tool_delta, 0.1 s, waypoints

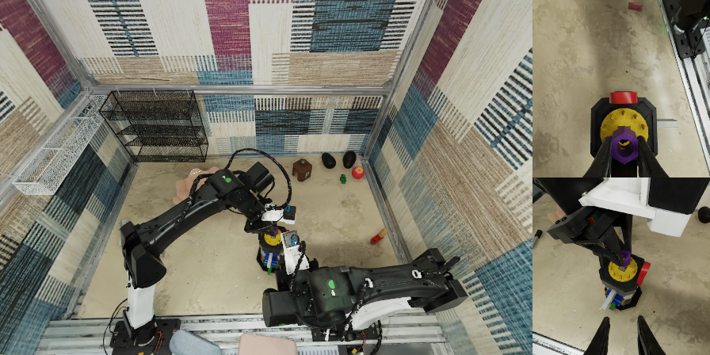R 47 634 254, -24 56 79, 96 2 28, 25. L 11 679 361, 50 86 -10, -23 2 -97, 21. Camera 893, -1 77 64, 100 1 0

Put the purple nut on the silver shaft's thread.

R500500500500500500501 L496499499501500498489
